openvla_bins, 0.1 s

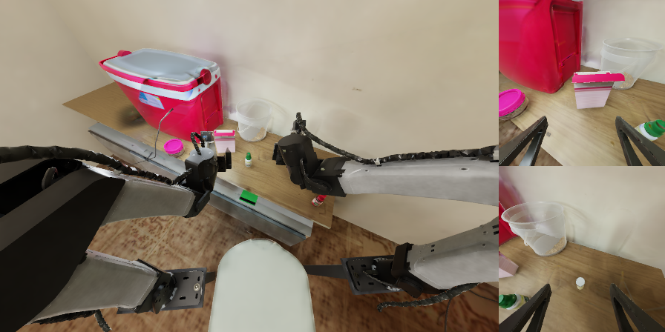R 144 -74 519, 6 -53 85, 100 7 -2, 79. L -132 -59 535, -2 -62 78, 100 2 4, 93. Camera 511, 3 -58 -81

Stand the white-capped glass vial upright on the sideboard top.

done
